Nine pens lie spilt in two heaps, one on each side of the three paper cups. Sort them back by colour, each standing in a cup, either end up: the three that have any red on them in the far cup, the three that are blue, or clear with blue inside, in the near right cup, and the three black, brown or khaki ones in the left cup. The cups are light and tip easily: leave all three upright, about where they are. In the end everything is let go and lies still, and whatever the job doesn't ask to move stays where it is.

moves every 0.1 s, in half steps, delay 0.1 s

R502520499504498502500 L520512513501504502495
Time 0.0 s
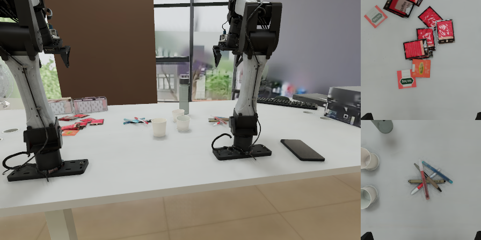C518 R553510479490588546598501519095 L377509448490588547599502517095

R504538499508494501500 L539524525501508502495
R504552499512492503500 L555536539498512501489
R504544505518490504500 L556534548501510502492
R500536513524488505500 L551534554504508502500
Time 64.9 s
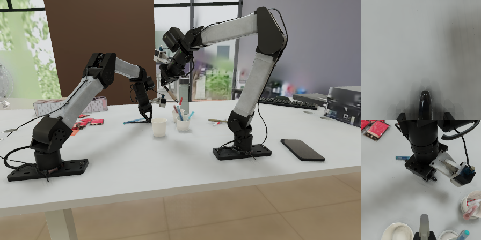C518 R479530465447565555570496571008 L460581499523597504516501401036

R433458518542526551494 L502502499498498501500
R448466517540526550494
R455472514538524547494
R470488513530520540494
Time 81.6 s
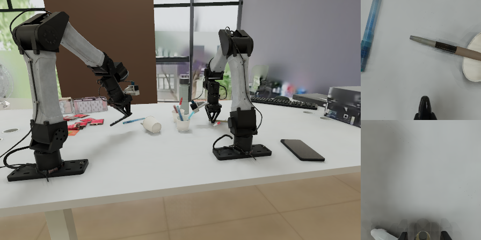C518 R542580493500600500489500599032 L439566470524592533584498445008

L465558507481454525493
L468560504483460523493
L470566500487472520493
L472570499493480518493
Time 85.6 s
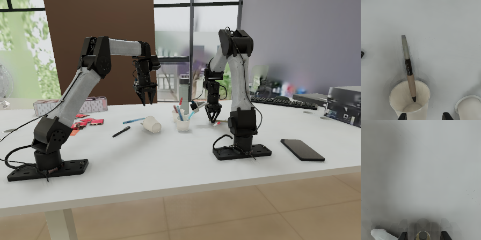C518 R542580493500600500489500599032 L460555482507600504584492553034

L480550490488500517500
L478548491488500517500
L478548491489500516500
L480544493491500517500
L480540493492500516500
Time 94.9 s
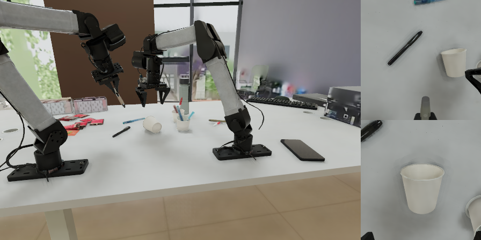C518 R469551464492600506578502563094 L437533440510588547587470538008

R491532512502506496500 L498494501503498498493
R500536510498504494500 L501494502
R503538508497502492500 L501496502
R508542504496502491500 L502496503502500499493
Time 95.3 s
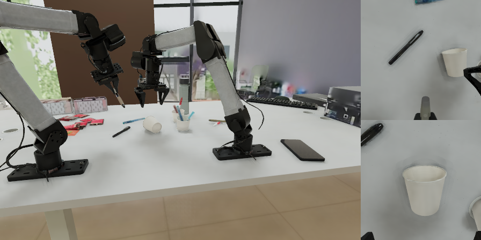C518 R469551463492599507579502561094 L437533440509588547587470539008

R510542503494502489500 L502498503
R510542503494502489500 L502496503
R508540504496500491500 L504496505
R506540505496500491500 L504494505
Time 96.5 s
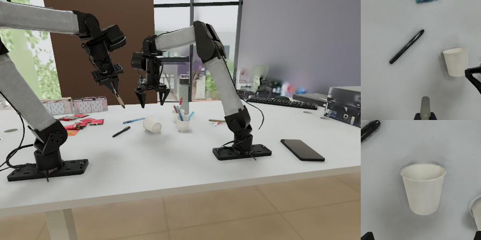C518 R470552463493600506579502561094 L437534440509588546587471539008

R504536505497500492500 L502494503
R504536505497500492500 L501496502
R504534505497500492500 L501496502
R501526504 L501496502
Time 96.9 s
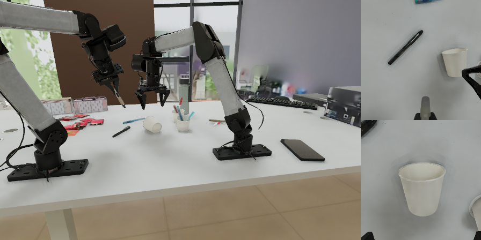C518 R471555463496600504580501560094 L437533440509588547587470539008

R496510505 L500496500
R496502505 L500496500
R496500505 L500496500
R495500504 L500496500
R495500504
R495500504
R495500504
R495500504
R495500504
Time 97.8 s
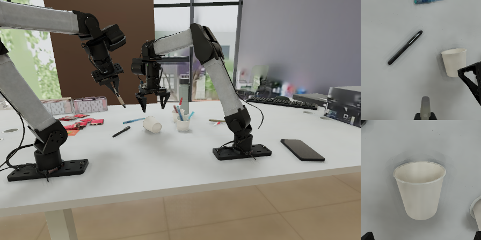C518 R471557463497600503580500560094 L437533440510588547587470539008

R495500504
R497500502
hold
hold
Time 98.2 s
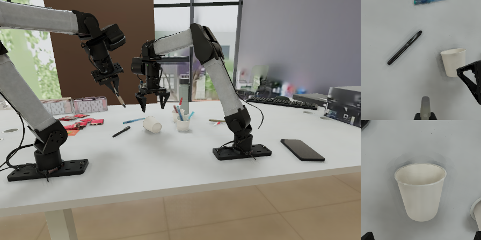C518 R470557464497600504580501560094 L437533440510588547587469539008

R493512500493496498500
R487524500485494494500
R486544501478492487500
R490554500471492482500
R502556493467494477500
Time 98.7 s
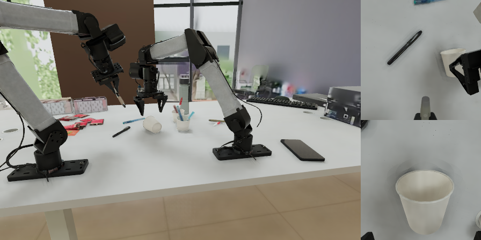C518 R467564465501600496579501562094 L437533440510588547587469539008

R510548487467496477500
R513528485474496482500
R514518482479496486500
R512512483483496488500
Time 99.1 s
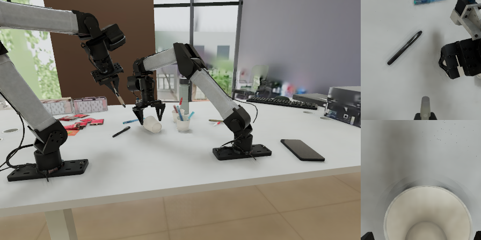C518 R467573465511598484578501562094 L437533440510588547587469539008

R510510487486498491500
R510512487488498491495
R512510489491498494495
R508508491492498496500
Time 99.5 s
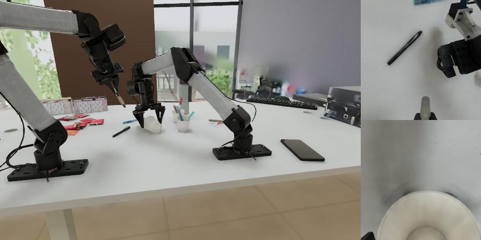C518 R468575465514597480578501562091 L437533440510588547587469539008

R508510491493498498500
R508512491495498496495
R507510492495500496495
R505504494496500498495
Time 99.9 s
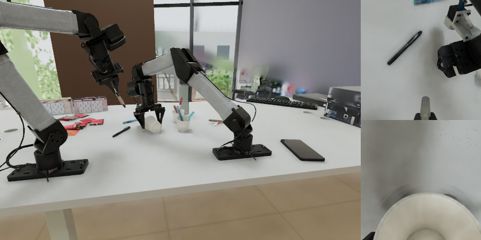C518 R468577464515597479578502563085 L437533440510588547587469539008

R504504495496500498495
R504504495496500498495
R505504494496500498495
R505504494496500498495
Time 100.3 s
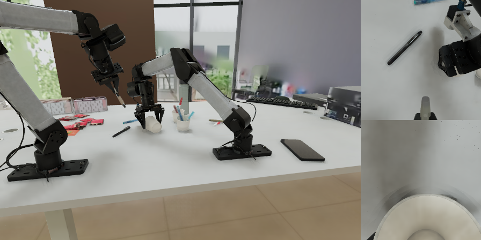C518 R468577464514597479578502563079 L437533440510588547587469539008

R505504494496500498495
R506500498498500497495
R507496502502500496495
R507496502502500496495
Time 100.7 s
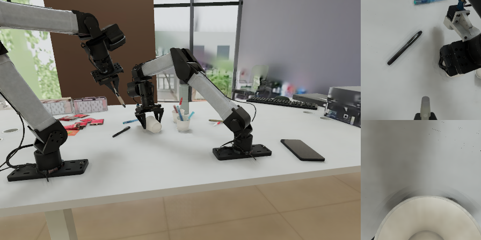C518 R468577464514597479578502563073 L437533440510588547587469539008

R507496502502500496495
R506496501500500497495
R506496501500500497495
R506496501500500497495
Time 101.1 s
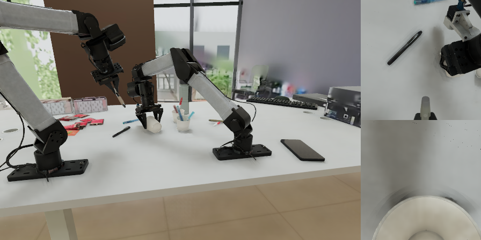C518 R468577464514597479578502563065 L437533440510588547587469539008

R506496501500500497495
R506496501500500497495
R506496501500500497495
R506496501500500497495
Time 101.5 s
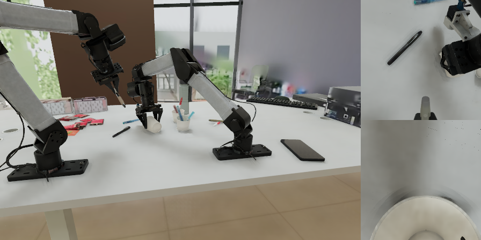C518 R468577465514597479578502563062 L437533440510588547587469539008

R506496501500500497509
R504496499
R502496499
hold
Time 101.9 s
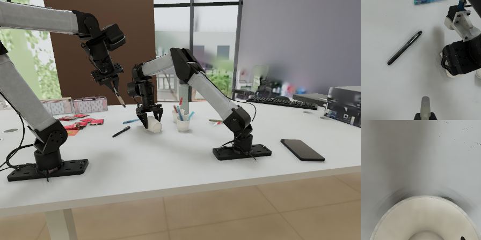C518 R469577465516597480578501563063 L437533440510588547587469539008

hold
hold
hold
hold
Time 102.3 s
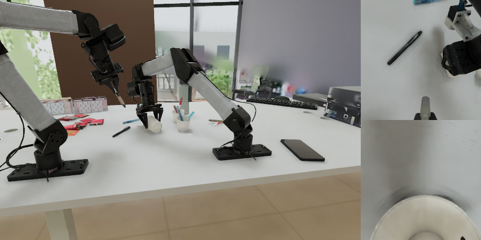C518 R469577465515597480578501563063 L437533440510588547587469539008

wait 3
R496486495508500507500
R492468493517500512500
R492454496530502523500
R485436504543502533500
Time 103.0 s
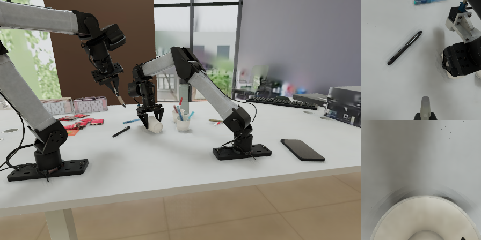C518 R471576463515597482578499562063 L437533440510588547587469539008

R477436510550502542500
R471444515556504548500
R471460517556504548500
R471470517556506548500
